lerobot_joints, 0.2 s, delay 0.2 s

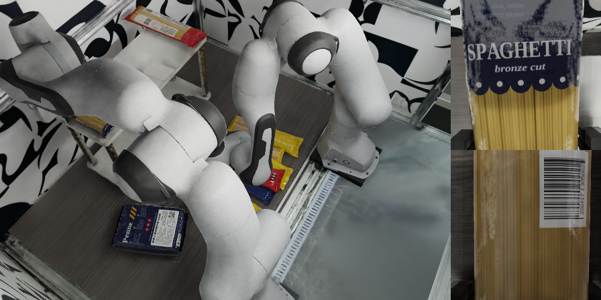R joints 43 30 11 -140 -11 169 107, 245 88 14, -6 3 -100, 3 -100 -3, 77. L joints -3 19 -5 -89 3 100 34, 620 224 365, -14 4 -99, 3 -100 -5, 78. Camera -109 516 1177, 32 -43 -84, -82 -57 -2
{"right_j1.pos": 43.4, "right_j2.pos": 30.4, "right_j3.pos": 11.0, "right_j4.pos": -140.1, "right_j5.pos": -11.1, "right_j6.pos": 169.3, "right_j7.pos": 107.0, "right_grip.pos": 99, "left_j1.pos": -3.2, "left_j2.pos": 18.7, "left_j3.pos": -5.2, "left_j4.pos": -89.4, "left_j5.pos": 2.6, "left_j6.pos": 99.6, "left_j7.pos": 34.1, "left_grip.pos": 100}

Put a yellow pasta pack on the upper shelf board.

{"right_j1.pos": 43.4, "right_j2.pos": 30.0, "right_j3.pos": 11.0, "right_j4.pos": -140.1, "right_j5.pos": -11.3, "right_j6.pos": 169.3, "right_j7.pos": 107.4, "right_grip.pos": 100, "left_j1.pos": -3.2, "left_j2.pos": 18.7, "left_j3.pos": -5.2, "left_j4.pos": -89.4, "left_j5.pos": 2.6, "left_j6.pos": 99.6, "left_j7.pos": 34.1, "left_grip.pos": 100}
